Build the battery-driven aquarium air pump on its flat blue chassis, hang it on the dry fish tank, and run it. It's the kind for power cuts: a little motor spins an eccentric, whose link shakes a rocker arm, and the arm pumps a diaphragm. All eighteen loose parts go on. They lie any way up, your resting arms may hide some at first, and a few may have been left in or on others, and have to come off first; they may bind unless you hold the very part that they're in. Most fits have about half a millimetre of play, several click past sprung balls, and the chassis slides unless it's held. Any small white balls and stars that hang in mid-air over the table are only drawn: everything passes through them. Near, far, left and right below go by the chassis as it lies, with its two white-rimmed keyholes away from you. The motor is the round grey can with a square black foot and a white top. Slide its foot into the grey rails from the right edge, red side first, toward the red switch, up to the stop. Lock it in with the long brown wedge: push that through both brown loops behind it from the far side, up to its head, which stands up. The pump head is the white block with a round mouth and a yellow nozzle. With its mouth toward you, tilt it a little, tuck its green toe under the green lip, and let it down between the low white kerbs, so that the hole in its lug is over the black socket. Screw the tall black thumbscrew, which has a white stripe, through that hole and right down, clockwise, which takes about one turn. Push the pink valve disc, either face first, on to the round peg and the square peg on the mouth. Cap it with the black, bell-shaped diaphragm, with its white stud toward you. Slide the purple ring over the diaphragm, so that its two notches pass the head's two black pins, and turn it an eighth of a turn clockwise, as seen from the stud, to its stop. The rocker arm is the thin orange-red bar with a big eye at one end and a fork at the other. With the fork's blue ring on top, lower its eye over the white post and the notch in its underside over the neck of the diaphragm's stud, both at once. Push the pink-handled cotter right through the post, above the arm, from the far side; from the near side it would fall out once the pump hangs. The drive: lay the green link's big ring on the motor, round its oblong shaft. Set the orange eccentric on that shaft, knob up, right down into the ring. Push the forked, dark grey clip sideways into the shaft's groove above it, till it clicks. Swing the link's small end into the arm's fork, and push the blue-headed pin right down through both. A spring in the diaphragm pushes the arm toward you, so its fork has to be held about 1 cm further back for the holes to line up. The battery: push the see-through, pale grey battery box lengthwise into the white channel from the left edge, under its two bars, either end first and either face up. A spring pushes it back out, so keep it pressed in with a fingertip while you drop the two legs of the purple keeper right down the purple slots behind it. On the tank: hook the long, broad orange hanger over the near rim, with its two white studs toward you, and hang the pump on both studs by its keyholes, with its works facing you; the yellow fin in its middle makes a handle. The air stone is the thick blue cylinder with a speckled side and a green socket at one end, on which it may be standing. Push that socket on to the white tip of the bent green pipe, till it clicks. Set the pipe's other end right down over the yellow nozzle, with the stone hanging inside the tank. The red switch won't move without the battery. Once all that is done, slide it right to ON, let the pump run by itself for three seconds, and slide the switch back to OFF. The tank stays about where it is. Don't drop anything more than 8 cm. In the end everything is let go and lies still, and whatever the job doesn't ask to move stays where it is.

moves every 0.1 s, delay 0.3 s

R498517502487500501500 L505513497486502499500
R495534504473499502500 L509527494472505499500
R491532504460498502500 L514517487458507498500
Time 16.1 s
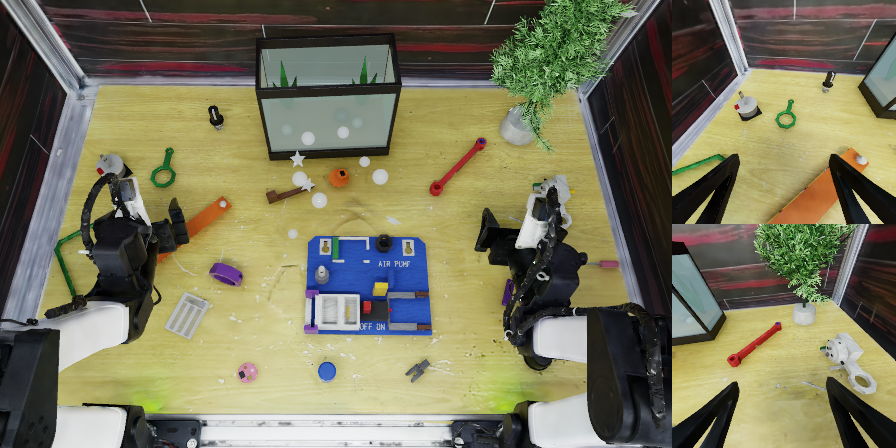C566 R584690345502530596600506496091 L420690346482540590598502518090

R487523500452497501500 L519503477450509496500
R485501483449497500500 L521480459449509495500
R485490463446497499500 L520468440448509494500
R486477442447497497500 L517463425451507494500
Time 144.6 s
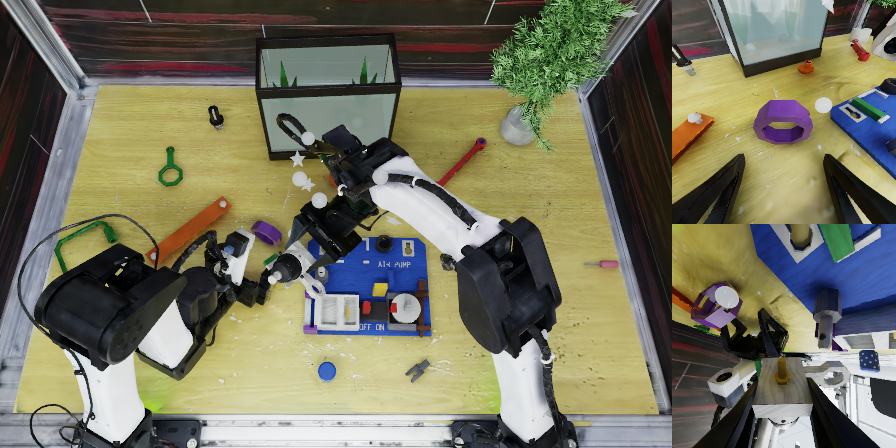C566 R489686320439571464568524431048 L469707333544536582588501453079

L500494499502500498500
L500494499502500498500
L500496498
L499497498
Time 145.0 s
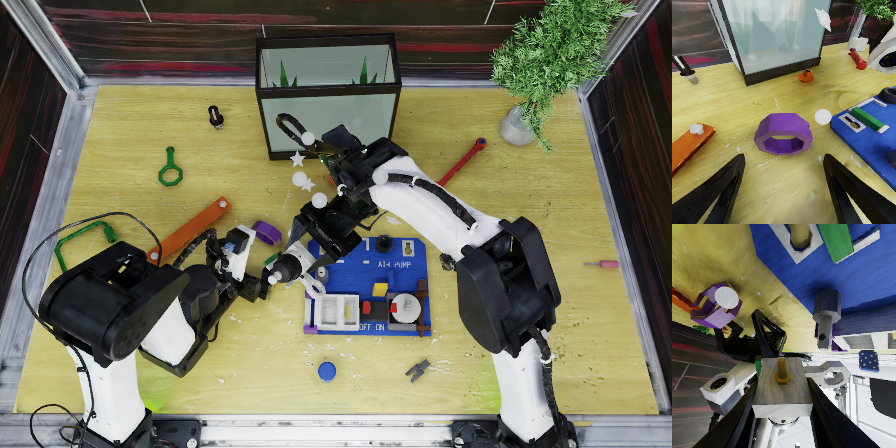C566 R489686320439571464569524431048 L470706334544533583588501453079

L499499498
hold
hold
hold
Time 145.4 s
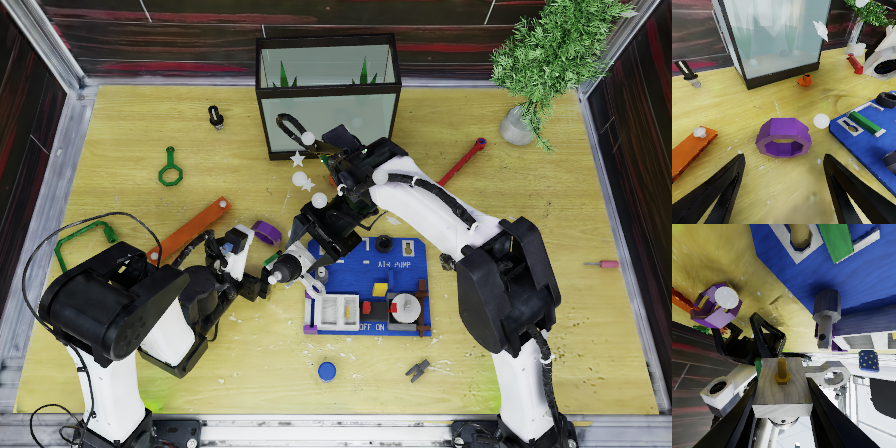C566 R489686320439571464569524431048 L470704334545531584588501453079

L500501503
L501501507500499499500
L501501508
L502502510
L502502510
L503503511
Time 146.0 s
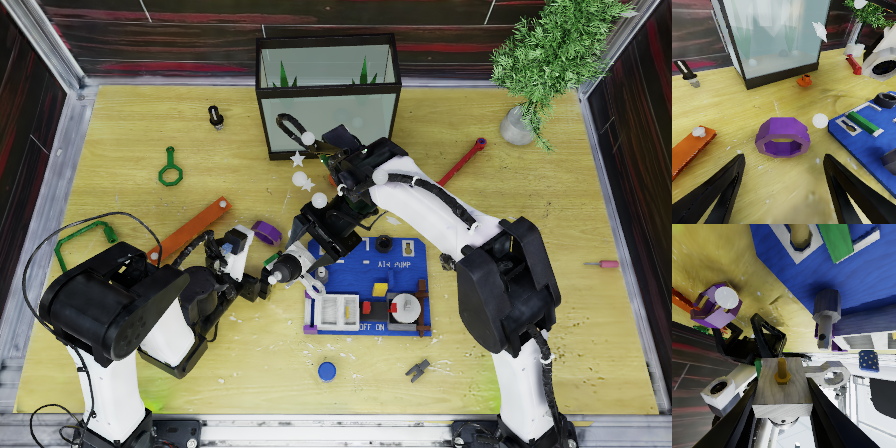C566 R489686320439571464569524431048 L470704334545531584588500453079

L504504511
L503504508
L501505505
L499505503
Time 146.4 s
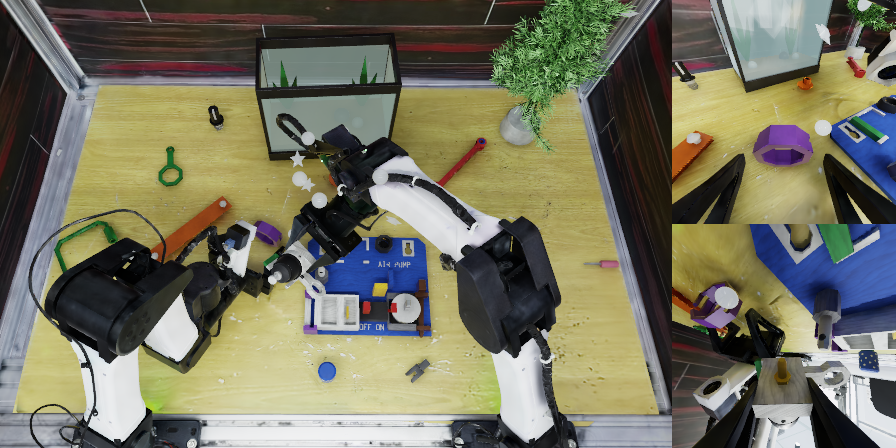C566 R489686320439571464569524431048 L471704336545529584588499453079

L499506502
L499505502
L499505502
L499505502
L499504501
L499503501
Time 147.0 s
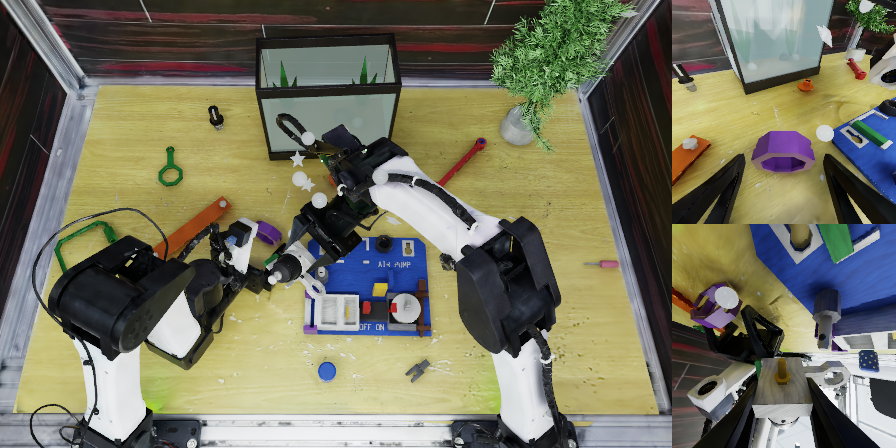C566 R489686320439571464569524431048 L472704338545529584588499453079

hold
hold
hold
hold
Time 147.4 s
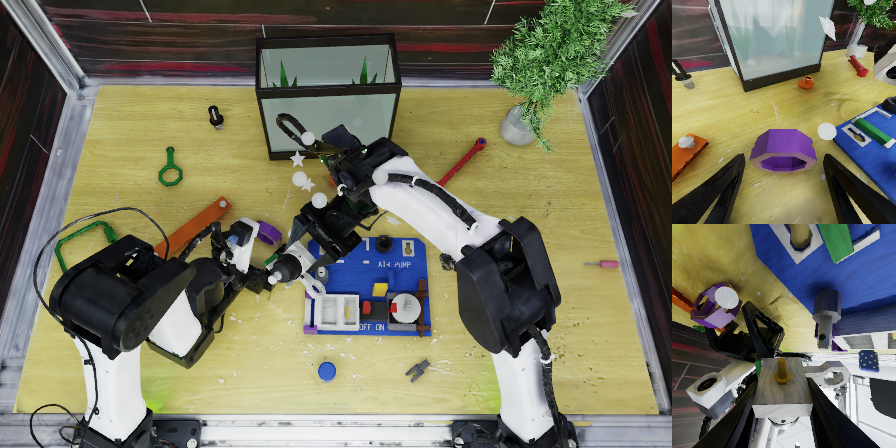C566 R489686320439571464569524431048 L472705338545530584588499453079

L500499500501500500466
L500499500501501500466
L500499500501501500482
L500499500501501500490
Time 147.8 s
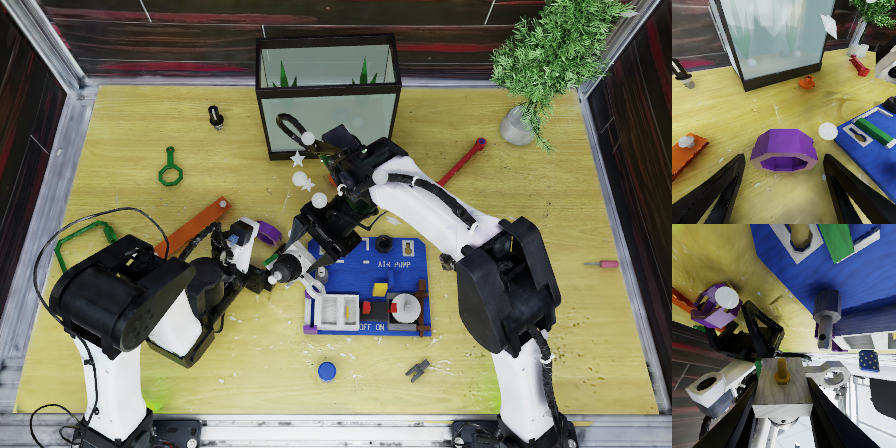C566 R489686320439571464569524431048 L472706338545531584588499453071

L500499500501500500490
L500499500501500500490
hold
hold
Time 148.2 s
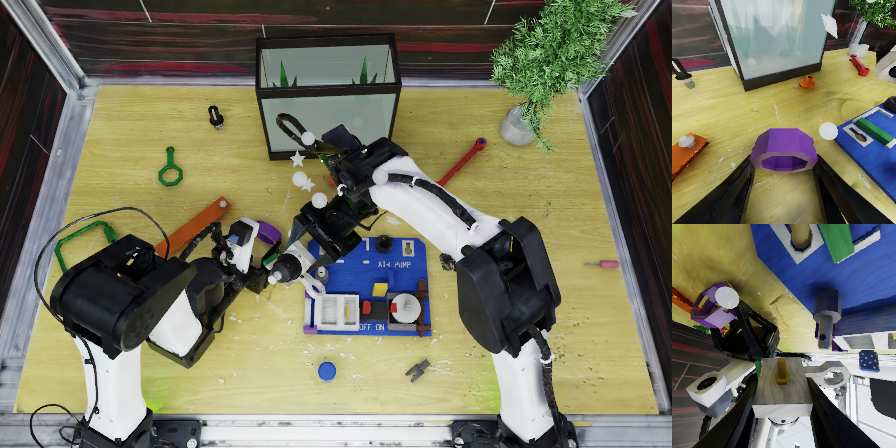C566 R489686320439571464569524431048 L472706338545530584588499453056

L500491499499500501490
L499483499
L496473499500499500490
L492468499503498499490
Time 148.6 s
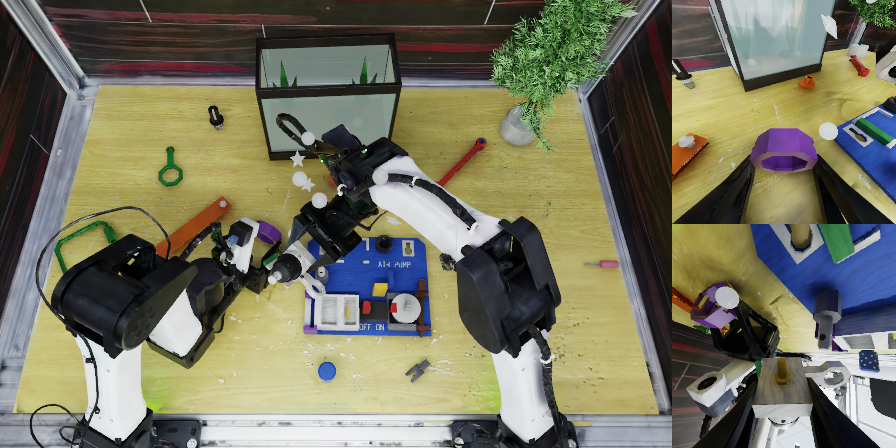C566 R489686320439571464569524431048 L472706338545530584588499453056

L491473498503498498490
R502502499 L493471499505498496490
R503503499 L494469499506498495490
R503503499 L493473497505498496490
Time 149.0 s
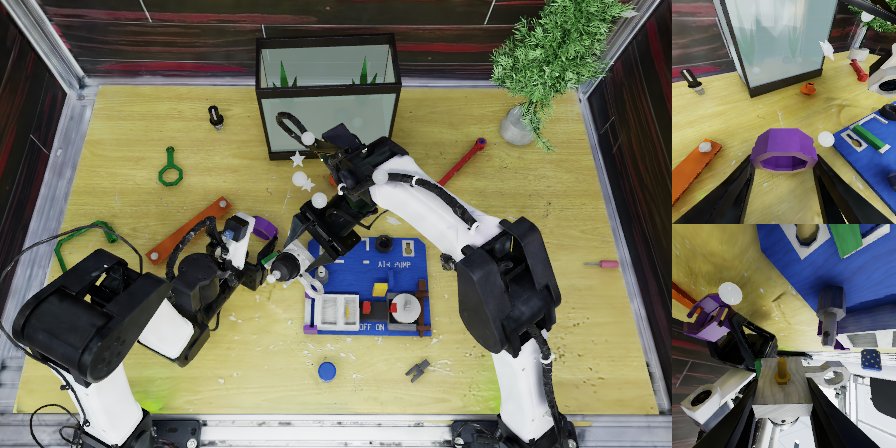C566 R488686320438569464568525431048 L470700338543531585589501454056

R502502498 L491478495503498497490
R502501498 L491481494501498497490
R501501498 L491481493500498497490
R501501498 L491481491499497497490
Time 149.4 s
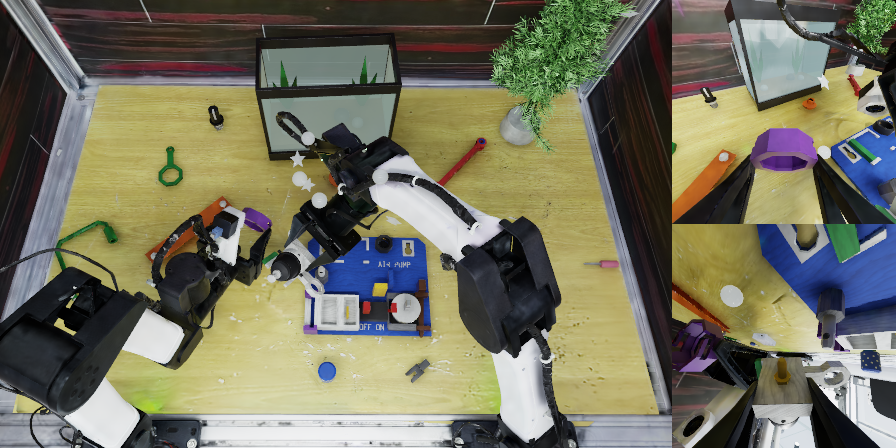C566 R489686320438570465568525431048 L468691338543523587590501456056

R501501498 L489482485493497497490
L487484478488496497490
L489486460475496500490
L492494443462497503490
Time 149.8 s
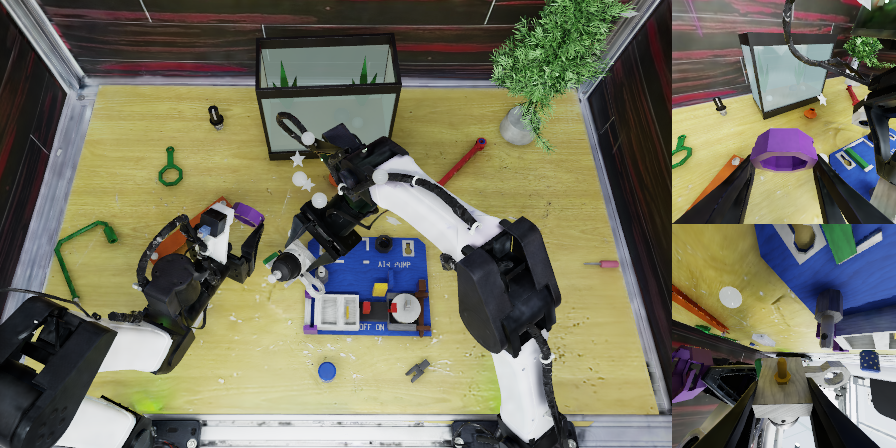C566 R489686320439571464568525431048 L466683337542519589591500458056

L498499429454500509490
L502503418448503515490
L504508414446506521490
L504505412448508526490
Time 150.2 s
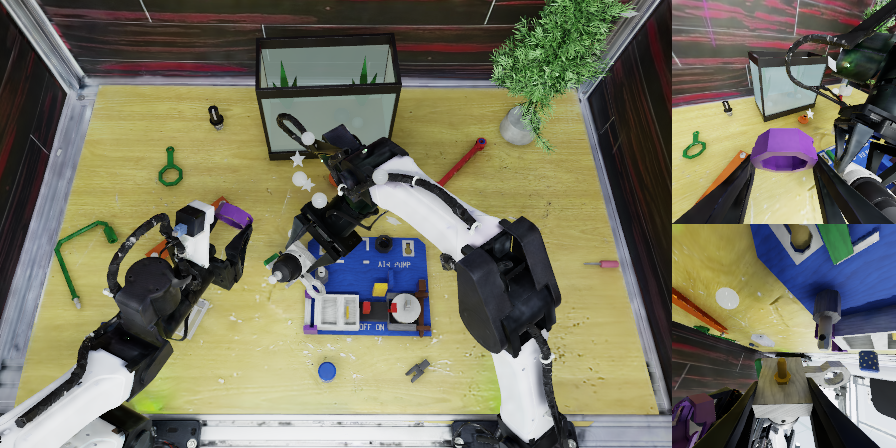C566 R489686320439571464568524431048 L464670330541522589591493460056

L508508427454509528490
L511515444461509529490
L507527465470506526490
L502537479477502522490
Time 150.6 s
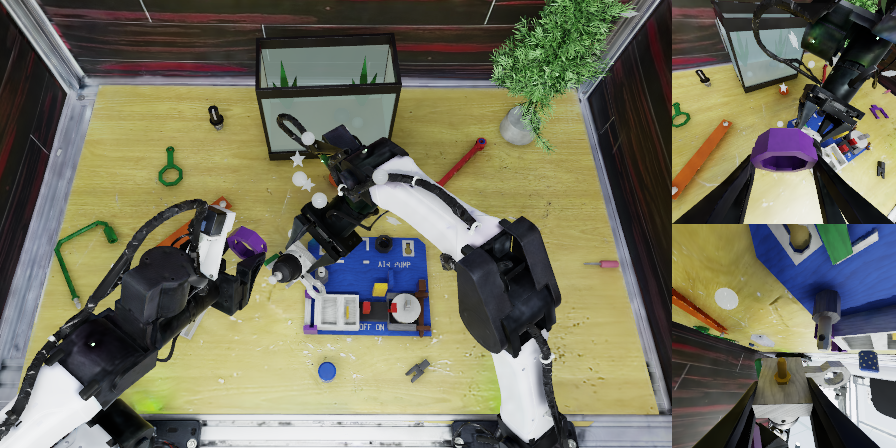C566 R489687320439571464569524431048 L472662313545556569588486454056

L494524485487500514490
L494502491495499506490
L495492495
L495492497
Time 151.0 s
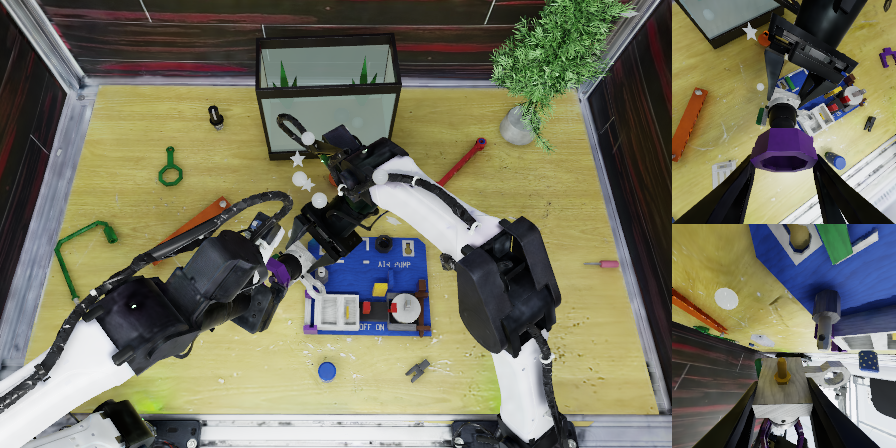C566 R489687320439571464569524431048 L479670304533584544586493449056

L495494497
L495494496
L496494497
L497495498
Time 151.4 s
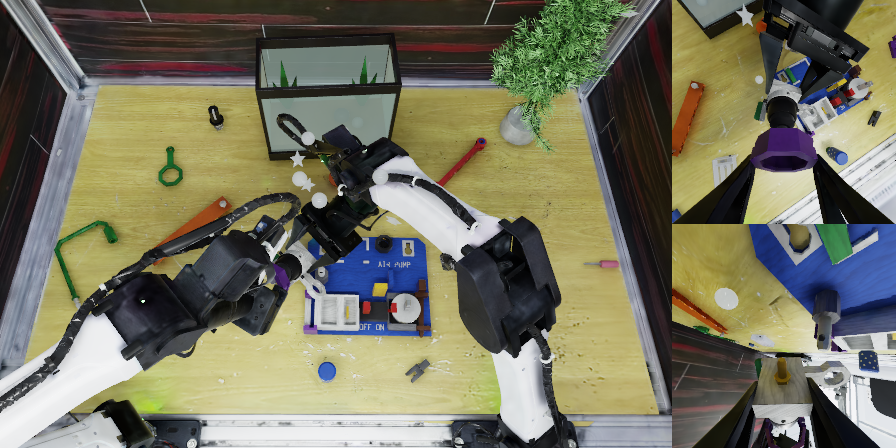C566 R489687320439571464569524431048 L479671303531586541586494449056

L498496499
L499498499
hold
hold
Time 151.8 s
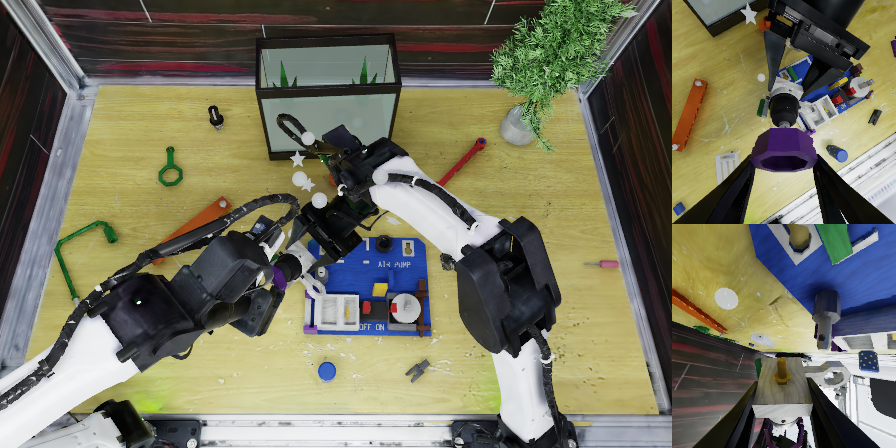C566 R489687320439571464569524431048 L478670302530586541586494450056

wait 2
L502503504
L504506508501499500490
L506510511
L508513513
L507512511
L505513510
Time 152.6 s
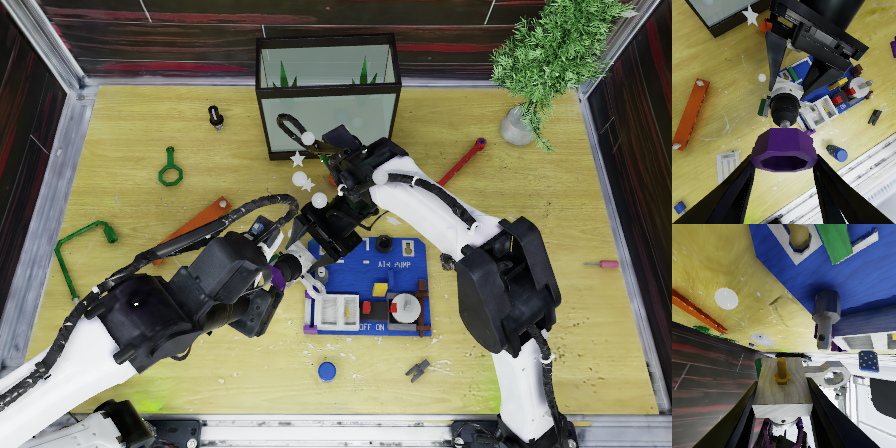C566 R489687320439571464569524431048 L478670302530586542586494450056

L504513509
L504515510
L502515508
L501515507
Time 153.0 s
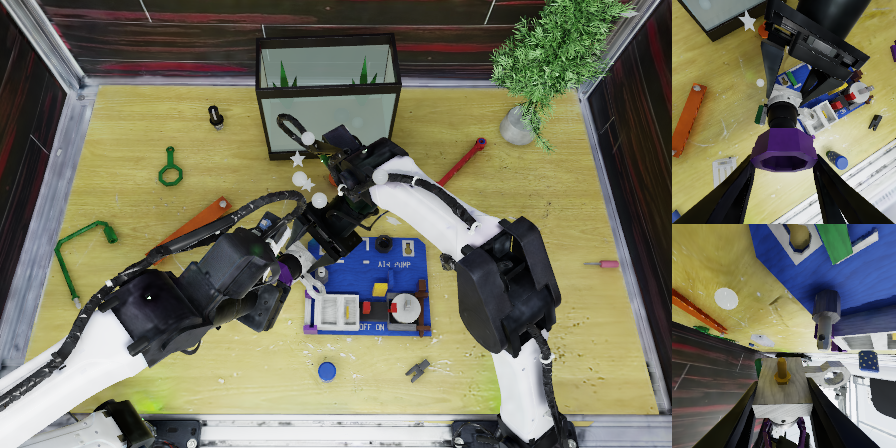C566 R489687320439571464569524431048 L480671304530585543586494450056

L501516507
L502517507
L501517506
L500514504
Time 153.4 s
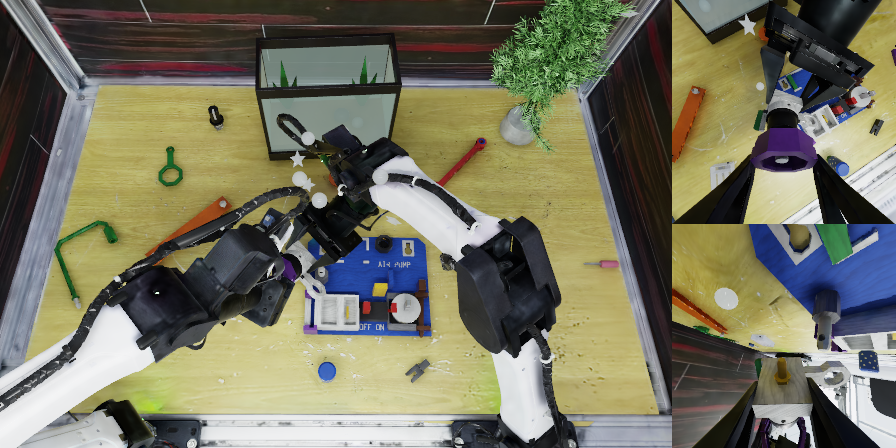C566 R489687320439571464569524431048 L481672307531585544587494451056

L500512503
L499511502
L499512502
L499512501
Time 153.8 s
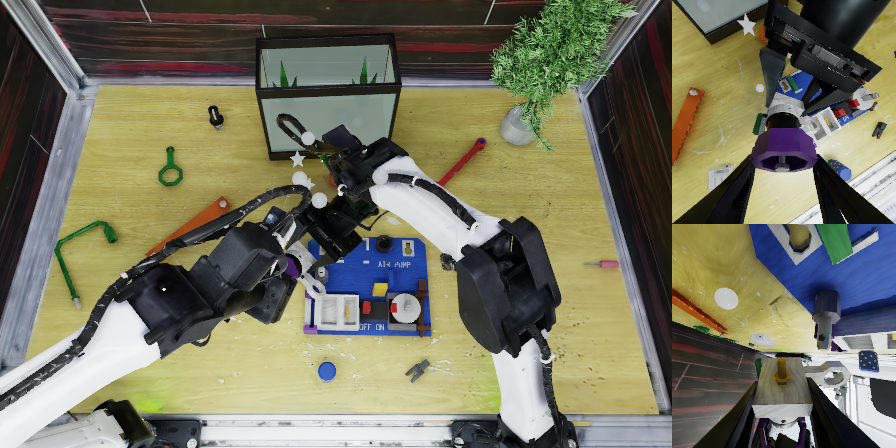C566 R489687320439571464569524431048 L482673308530585544587494451056

L499511501
L500506500
hold
hold
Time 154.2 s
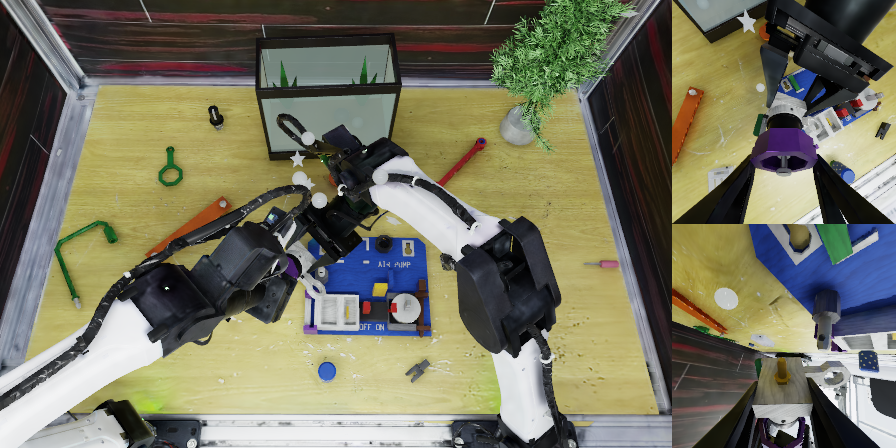C566 R489687320439571464569524431048 L481675308529585543587495451056

hold
hold
hold
hold
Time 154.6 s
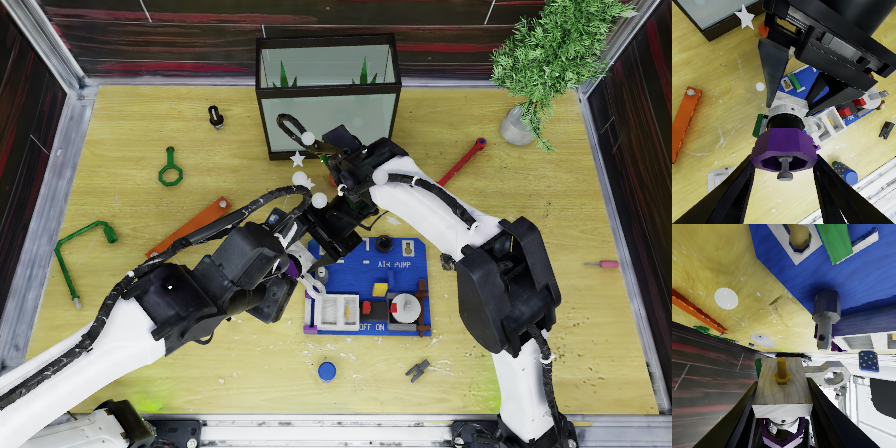C566 R489687320439571464569524431048 L482676308529585543587495450056

L501503501
L502505503
L502505503
L502505504
L503504505
L503503505
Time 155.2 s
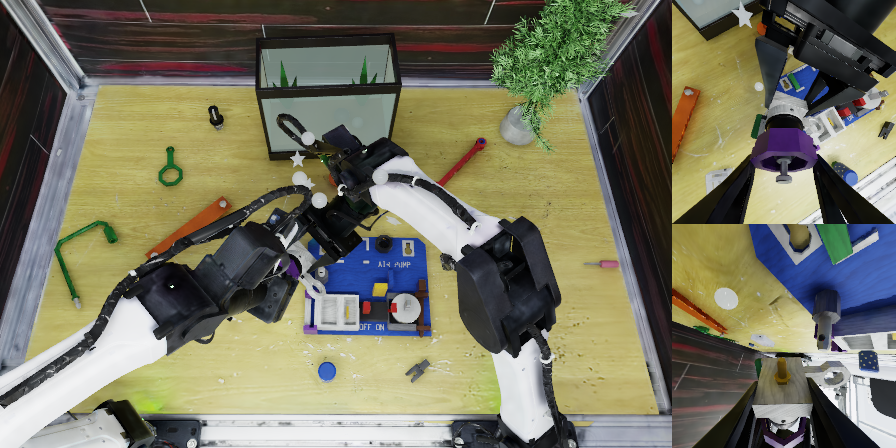C566 R489687320439571464569524431048 L482677309529586542587495450056

L504504505
L504504505
L503503504
L502502502
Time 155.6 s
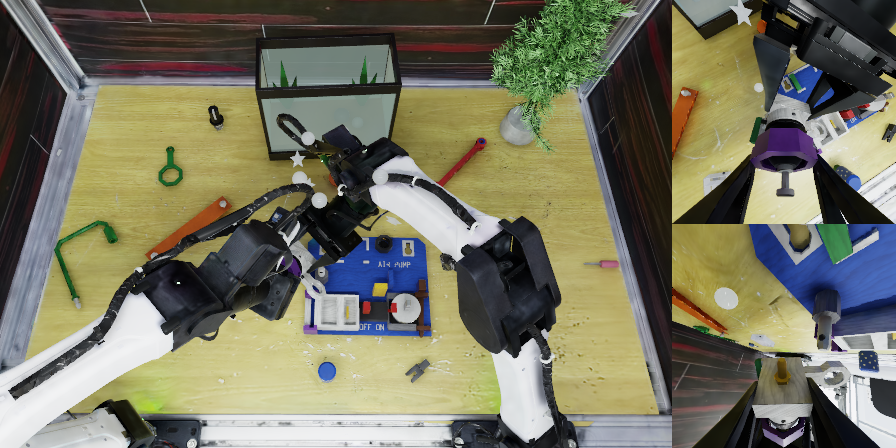C566 R489687320439571464569524431048 L482678310529586542587495451056

hold
hold
hold
L502502502
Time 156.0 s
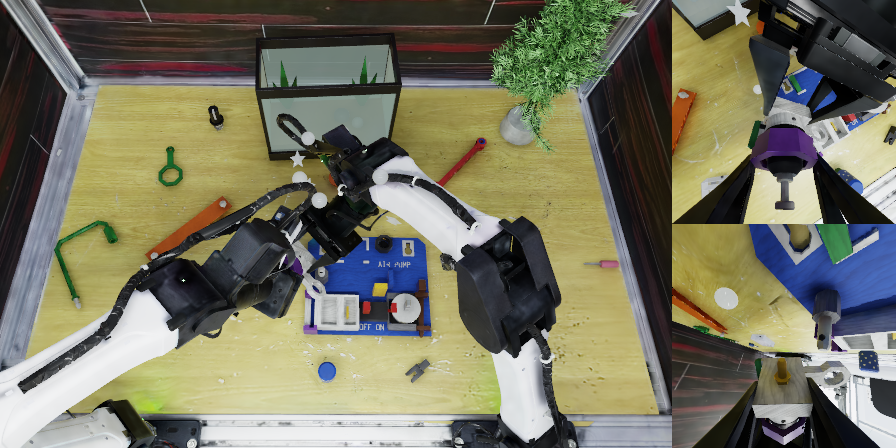C566 R489687320439571464569524431048 L483679311529586542587495451056

L503503504
L504504505
L504504505
L503502504
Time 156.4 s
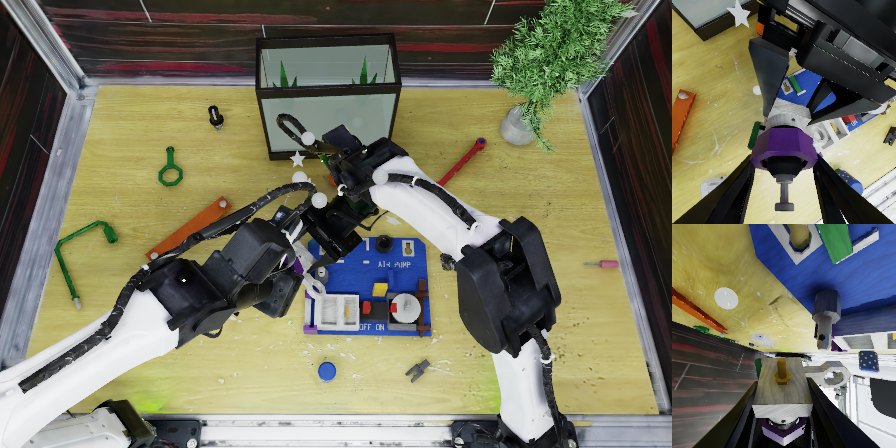C566 R489687320439571464569524431048 L483680311529586543587495451056

L501501503
L501499501
hold
hold
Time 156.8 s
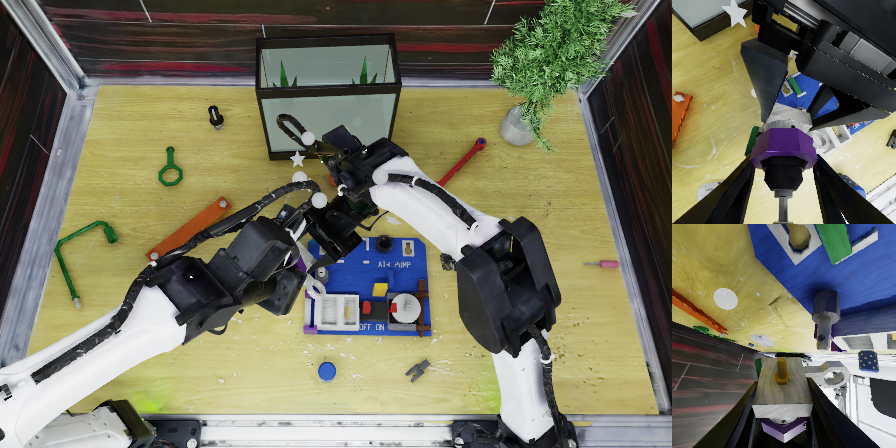C566 R489687320439571464569524431048 L484681312529586543587495451056

L501501502
L502502504
L503504505499500500490
L503504505
L503504505
L503503504
L501501503
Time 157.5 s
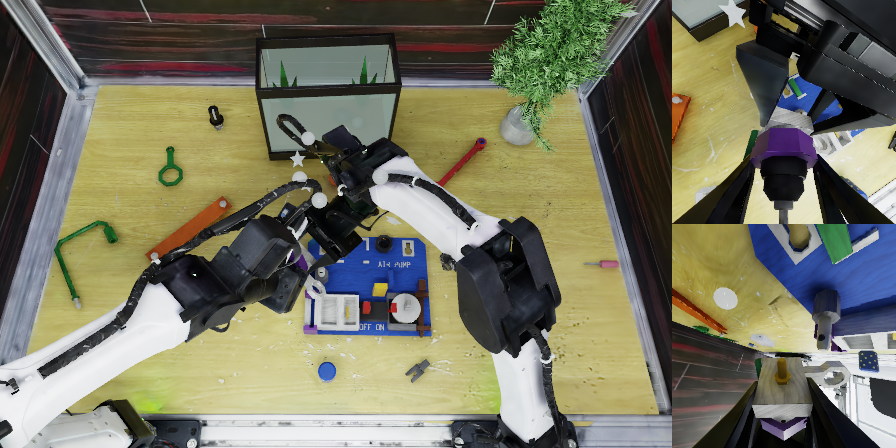C566 R489687320439571464569524431048 L485682313530586543587495451056

R499498500 L501501502
R499498500
R499498500
R499498500
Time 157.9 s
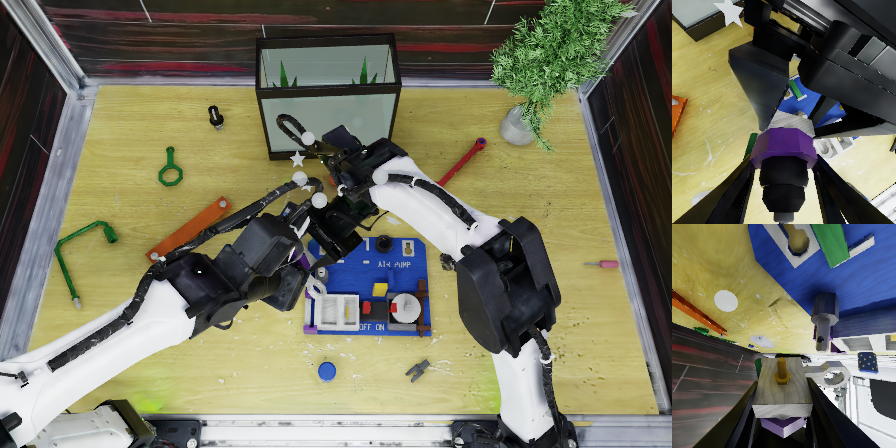C566 R489687320440571464569524431048 L486683314530586542587494451056

R499498500
R499498500
R498498499
R498498498
R498498498
R498498498
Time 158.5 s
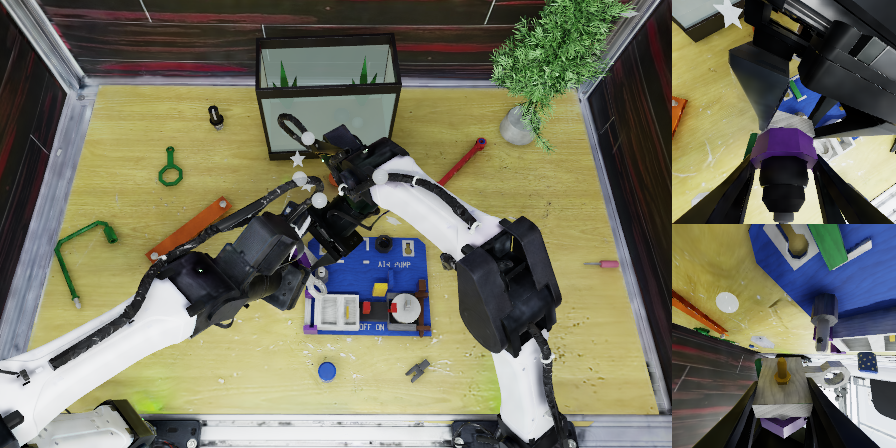C566 R490687320440571465568524431048 L486683315530586542587494450056

R498498498 L500500499501503502490
R498498498 L501500499503506504490
R498498498 L501500499505510508490
R498498499 L500500499508514511490
R498498498 L499500500510515514490
R498498498 L500500500511517516490
R498498498 L500500500511517517490
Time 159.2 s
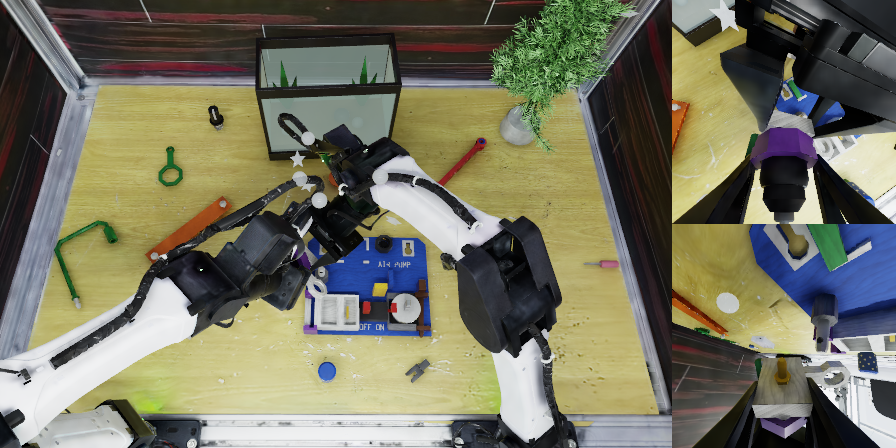C566 R490687320440571465568524431048 L486683315529586542585497448056

R498498498 L500500500511518517490
R498498498 L500500500511518517490
R498498498 L500500500511518517490
R498498498 L500500500511518517490
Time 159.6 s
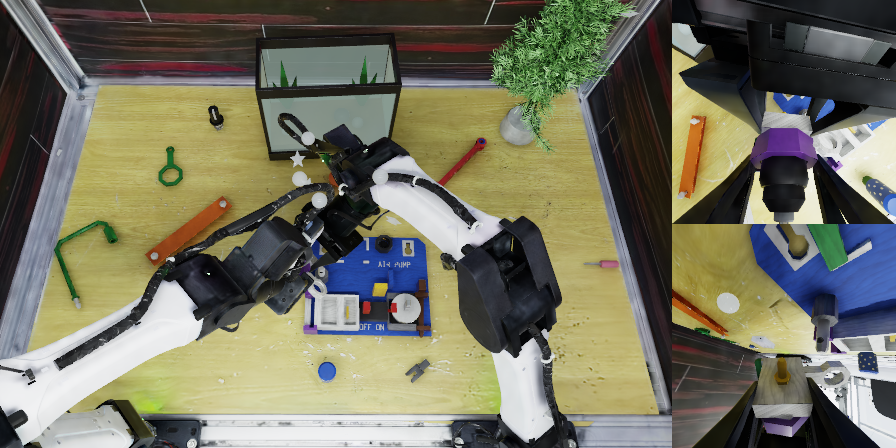C566 R490687320440571465568524431048 L486683315524586546577512437056

R498498499 L500501500511517516490
R499498499 L500501500511517516490
R499499499 L500501500511517516490
L501502500511516515490
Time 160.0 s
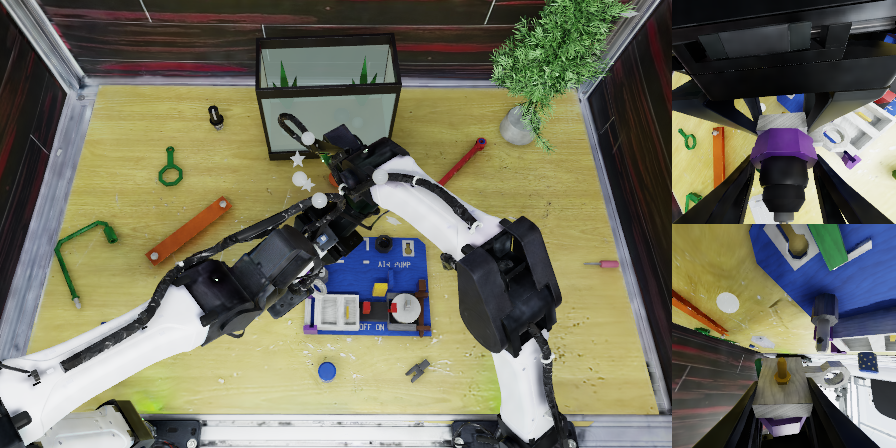C566 R489687320439571465568524431048 L486683315518584551560531427056

L501502500510515513490
L501502500508511509490
L502502500505507505490
L502503499503505503490
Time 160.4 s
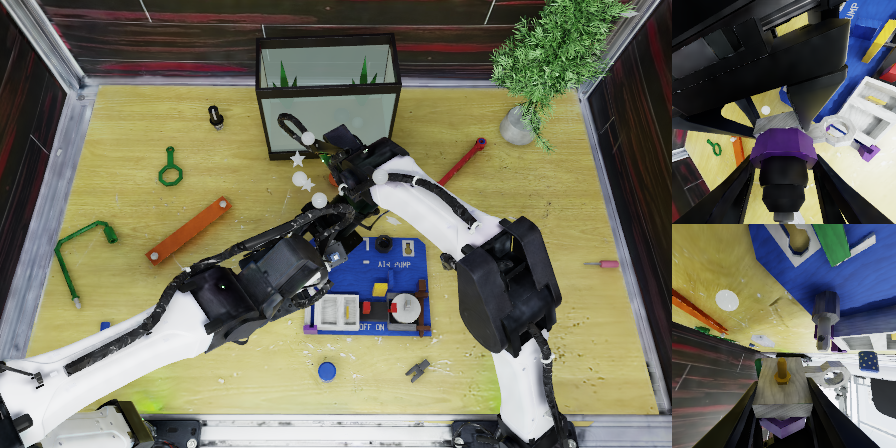C566 R489687320439571464568524431048 L485683315514582556543546422056

L502503498503506503490
L503503498503506502490
L503503498503506502490
R501500498 L503503498503506502490
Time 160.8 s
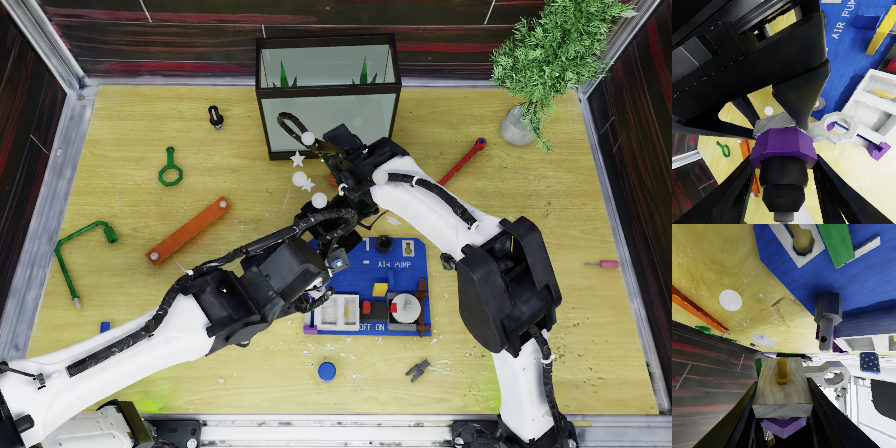C566 R489687320439571465568525431048 L485682315513580558539550422056

R501500498 L503502498502506503490
R501500498 L503502498502506503490
R501499498 L501502499502504502490
R501499498 L500501500501502501490
R501500498 L500500501500501500490
R501500498 L500500501500500500490
R501500498 L500500500500500500516
R501500498 L500500500500500500516
L500500500500500500512
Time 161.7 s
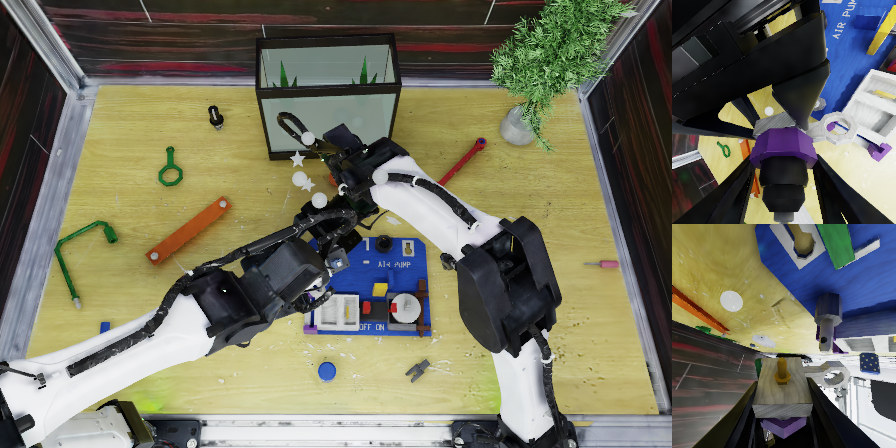C566 R489687321439571465568525431048 L485683315513580558539550423056

R505505508502503498490 L501498501
R505505508502503498490 L501497501
R505505508502503498490 L501497501
R505505508502503498490 L501497501
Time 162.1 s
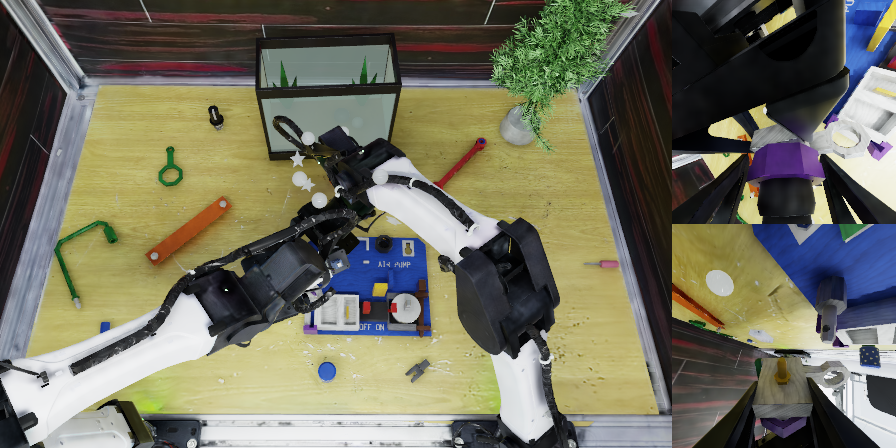C566 R488685318439569462570524432048 L485683315512581557538550422070

R505505507502503498490 L501497501
R504505506502502498490 L500490494
R503505505 L500483488
R502505504 L498474482
R502505504 L496467479
R503506503 L492465478
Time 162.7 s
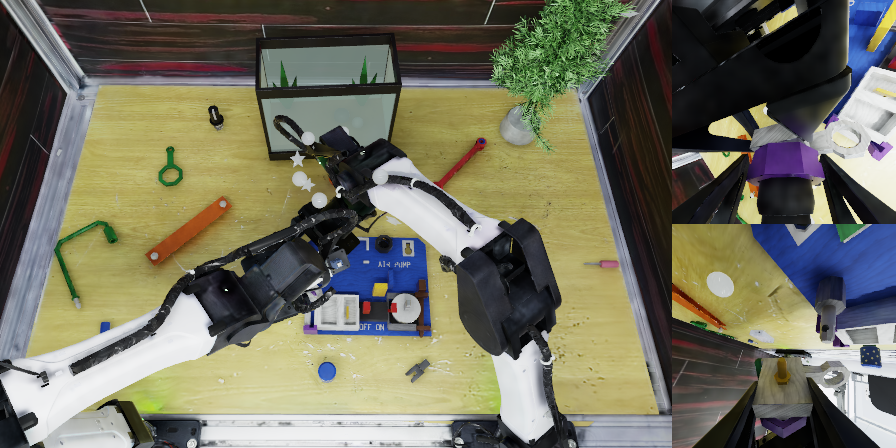C566 R488685318438569462569524432048 L485683315512581558538550422070

R503505502 L488468477
R502504501 L486474477
R501503501 L486477479499498503500
L487485486500498503500
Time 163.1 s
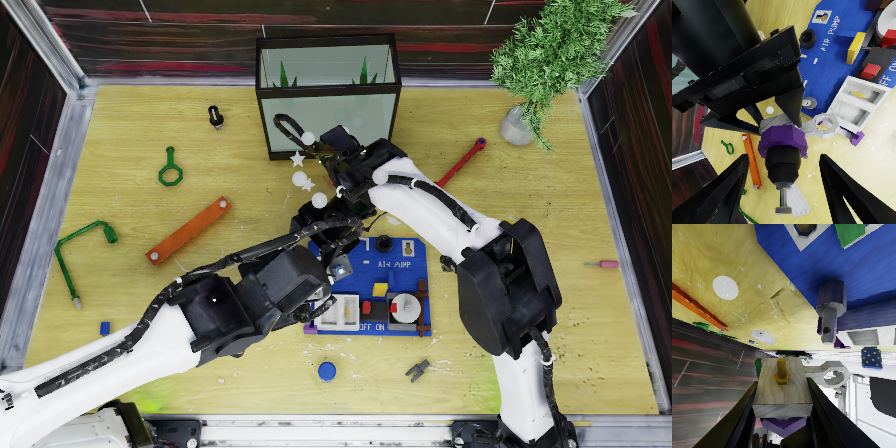C566 R488685319438570464568525431048 L486674310515580558538549422070

L488490491500498502500
L490495494500498502500
L492495496
L493495497
